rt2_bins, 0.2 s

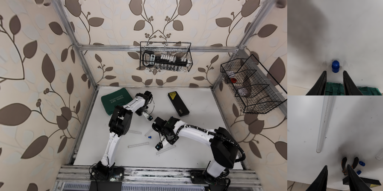R 213 -88 72, 14 -15 -98, 73 68 0, 36. L 437 125 27, 18 17 -97, -74 67 -2, 31. Camera -98 69 918, 63 3 -78, 2 -100 -1

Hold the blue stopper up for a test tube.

0 128 128 128 128 128 128 156 128 128 128 128 128 128 168
